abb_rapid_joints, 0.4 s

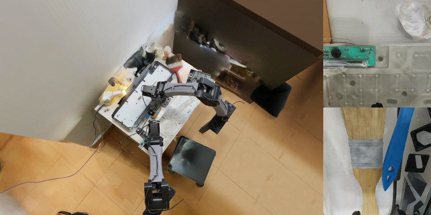R joints 25 118 85 -56 2 -71, 349 -153 33, 2 -3 -100, 100 10 2, 36. L joints -48 102 67 -49 -5 -49, 236 75 52, 14 0 -99, 0 -100 0, 0. Camera 137 115 1277, 15 -19 -97, -79 -61 0
T_ROB_R: MoveAbsJ [24.7,117.5,84.6,-56.0,2.5,-71.1], vmax, fine, tool0;
T_ROB_R: g_MoveTo 36.4;
T_ROB_L: MoveAbsJ [-48.4,102.1,67.0,-49.3,-5.5,-48.7], vmax, fine, tool0;
T_ROB_L: g_MoveTo 0.0;

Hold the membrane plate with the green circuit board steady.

T_ROB_R: MoveAbsJ [25.5,117.0,83.7,-56.8,1.1,-70.4], vmax, fine, tool0;
T_ROB_R: g_MoveTo 37.4;
